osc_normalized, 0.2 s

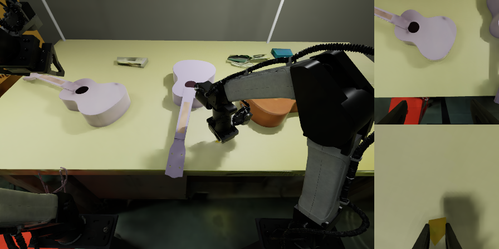R 304 -127 14, 8 -16 -98, -89 -46 0, 19. L 278 348 311, 50 1 -87, 1 -100 0, 80. Camera -85 -3 553, 65 1 -76, 2 -100 0

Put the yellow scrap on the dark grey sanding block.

[0.016, -0.024, 0.275, 0.047, -0.024, 0.002, 0.89, 0.000, 0.000, 0.000, 0.000, 0.000, 0.000, -0.70]
